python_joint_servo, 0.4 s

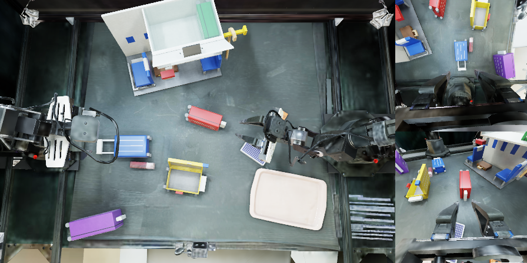R joints 8 -1 68 34 -46 -13, 32 -114 72, 27 87 -42, 95 -30 0, 31. L joints -10 -42 40 4 75 -12, -17 278 205, 1 -30 -95, -100 -1 0, 62. Camera -112 0 867, 17 1 -99, 1 -100 -1
right.servo_j([0.142, -0.025, 1.190, 0.601, -0.809, -0.235])
right.gripper.move(0.031)
left.servo_j([-0.174, -0.740, 0.706, 0.064, 1.312, -0.203])
left.gripper.move(0.062)

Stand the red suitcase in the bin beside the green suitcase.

right.servo_j([0.062, 0.124, 1.128, 0.466, -0.878, -0.143])
right.gripper.move(0.030)
